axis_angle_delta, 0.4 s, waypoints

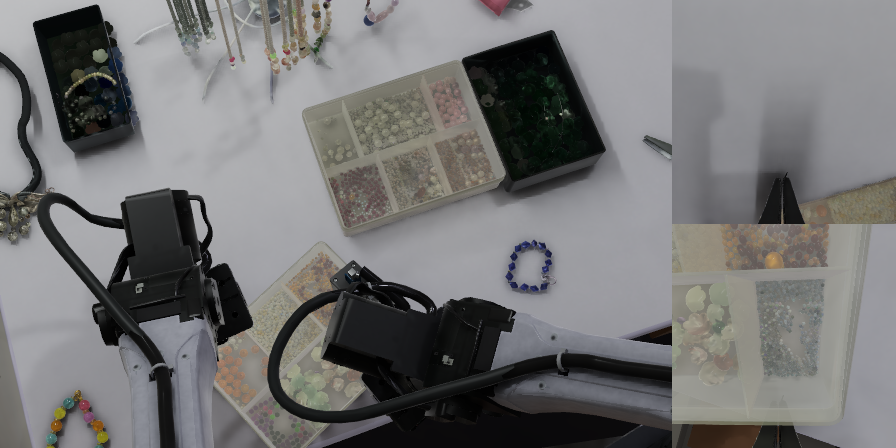R 213 -38 25, 11 8 -99, 18 -98 -6, 0. L 363 108 18, 13 -5 -99, -11 -99 4, 0. Camera 163 70 1007, 21 -12 -97, -51 -86 0

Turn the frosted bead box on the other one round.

right position: 4.6 -0.5 0.6; rotation: -0.10 -0.17 0.98 10.1
left position: -4.4 3.2 1.0; rotation: -0.12 -0.02 0.99 15.9
